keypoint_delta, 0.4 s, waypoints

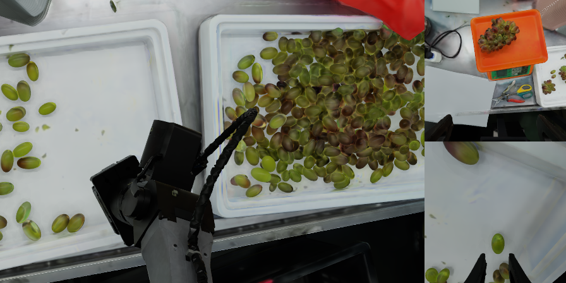R 270 1001 -95, 0 100 0, 47 0 -88, 27. L -300 668 -114, -1 88 47, 100 -2 4, 93. Camera 1054, 39 92 -2, 92 -39 0

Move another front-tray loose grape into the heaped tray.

R501525498500500503503499495 L500500500
